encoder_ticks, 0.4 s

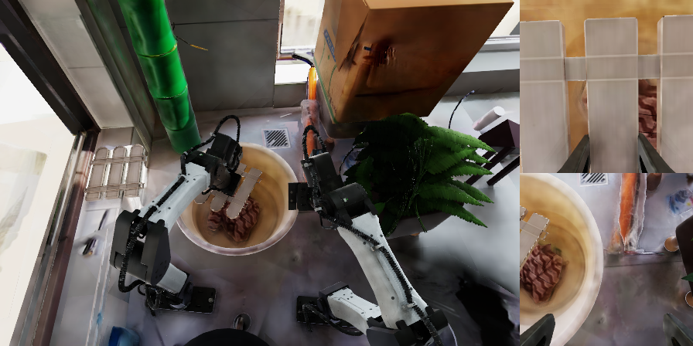R joints 28 64 75 -68 11 18, 248 -128 263, 55 6 -83, 11 -99 0, 94. L joints -18 86 68 -52 0 2, 323 117 144, 34 -11 -93, -33 -94 -1, 38. Camera -149 -14 961, 54 4 -84, 9 -100 1
2365,2781,2900,1269,2178,2254,94,1848,3027,2825,1462,2048,2068,38

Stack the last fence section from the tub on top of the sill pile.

2365,2781,2900,1269,2178,2254,94,2024,2986,2959,1265,2063,2137,25
